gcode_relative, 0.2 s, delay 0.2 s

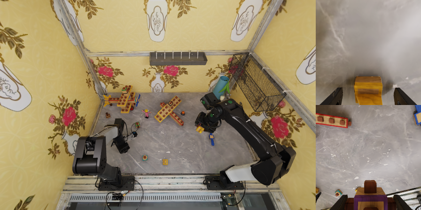R 245 -178 227, 19 18 -97, -50 -83 -25, 53. L 215 306 21, 0 0 -100, -81 -59 0, 64. Camera -141 58 882, 65 1 -76, 0 -100 -2

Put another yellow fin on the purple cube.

T1 G91 G1 X0.0 Y0.0 Z0.0 A0.0 B0.0 C0.0 S12.5
T2 G91 G1 X-0.7 Y-0.6 Z-0.1 A0.0 B-0.3 C0.0 S16.6
